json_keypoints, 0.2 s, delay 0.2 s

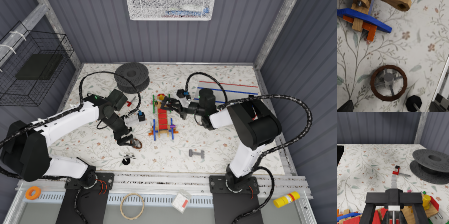R 320 -29 134, 30 94 -17, 95 -29 10, 10. L 173 136 86, -7 -40 -91, -92 -33 22, 85. Camera -189 -47 818, 56 3 -83, 3 -100 -1
{"right": {"points": [283.8, -141.1, 154.5, 305.9, -24.2, 132.7, 334.6, -32.9, 135.6]}, "left": {"points": [181.9, 184.6, 195.8, 124.9, 118.9, 97.8, 221.5, 153.8, 74.7]}}

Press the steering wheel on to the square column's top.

{"right": {"points": [283.8, -141.1, 154.5, 310.7, -25.6, 133.2, 329.7, -31.4, 135.1]}, "left": {"points": [176.5, 182.2, 180.3, 122.8, 119.6, 78.2, 219.9, 158.2, 58.7]}}
